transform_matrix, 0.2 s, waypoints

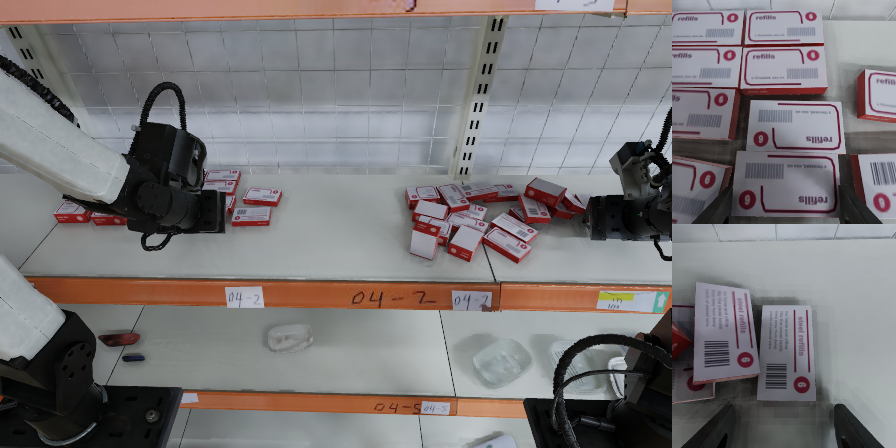R 338 -423 15, 69 -1 -72, -1 -100 0, 64. L 340 260 18, 67 2 -74, 3 -100 0, 64. Camera -178 -6 473, 74 5 -67, 4 -100 -3
right matrix: 0.724 -0.012 0.689 0.338 -0.009 -1.000 -0.008 -0.423 0.689 -0.001 -0.724 0.015; gripper: 0.064
left matrix: 0.738 0.027 0.675 0.340 0.021 -1.000 0.016 0.260 0.675 0.002 -0.738 0.018; gripper: 0.064

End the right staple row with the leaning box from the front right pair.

right gripper: 0.063
left gripper: 0.051
